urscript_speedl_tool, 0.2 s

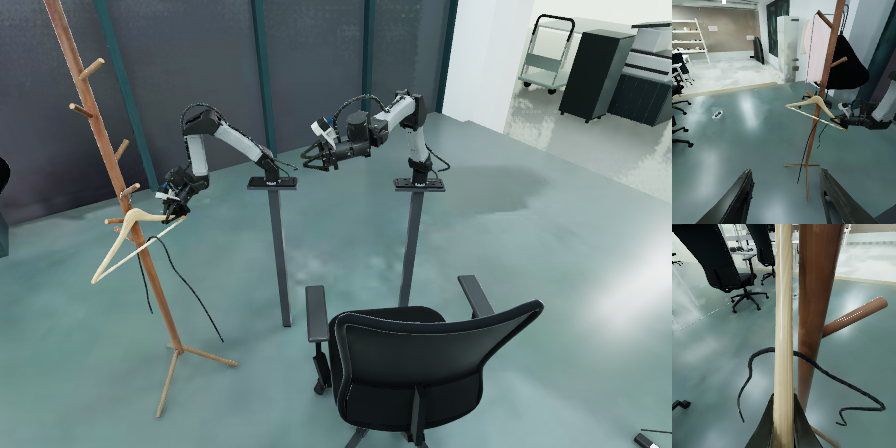R -668 928 1329, -34 32 -88, -92 9 39, 11. L -93 565 1128, -97 17 -18, -18 -1 98, 55. Camera 1779, 0 58 82, 100 0 0

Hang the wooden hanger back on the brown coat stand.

speedl(in_tool([0.000, 0.000, 0.000, 0.01, 0.00, 0.00]), a=5) # right
rq_move(255) # right
speedl(in_tool([0.000, 0.000, 0.000, 0.00, 0.00, 0.00]), a=5) # left
rq_move(103) # left
